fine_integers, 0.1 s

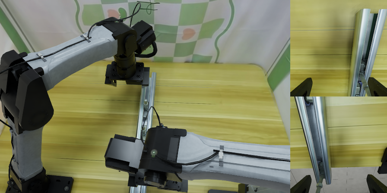R 37 -55 122, 0 -1 -100, -2 -100 1, 91. L 335 60 111, 9 2 -100, 2 -100 -2, 92. Camera -52 -44 695, 50 7 -86, 9 -100 -3
3736,-5456,12205,31270,-252,48,9120,33498,6035,11076,-31203,-334,-1406,9155

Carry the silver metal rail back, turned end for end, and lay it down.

6248,-7810,12988,31378,-70,596,9220,31205,7892,12576,-31386,177,-1603,9194
